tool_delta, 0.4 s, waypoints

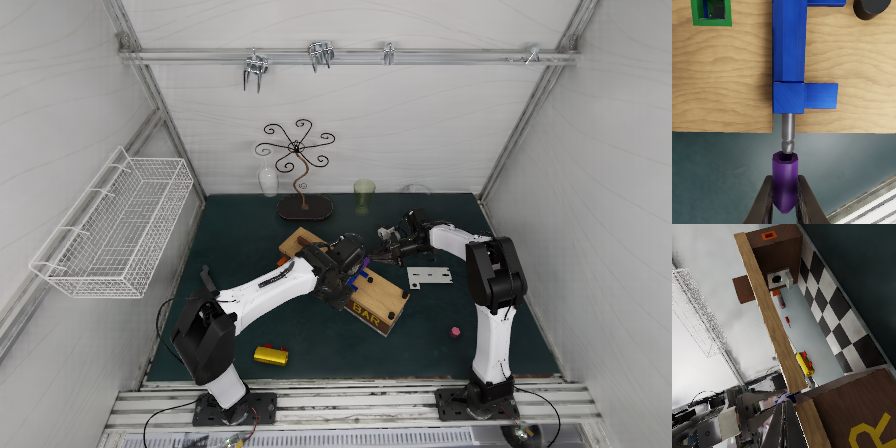R 121 768 518, -95 26 -16, 29 94 -20, 0. L 6 763 377, 14 97 19, 80 0 -60, 16. Camera 887, 1 76 65, 100 -1 0

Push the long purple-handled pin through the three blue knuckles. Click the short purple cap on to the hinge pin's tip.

R498501503501498501500 L502501499500499500497
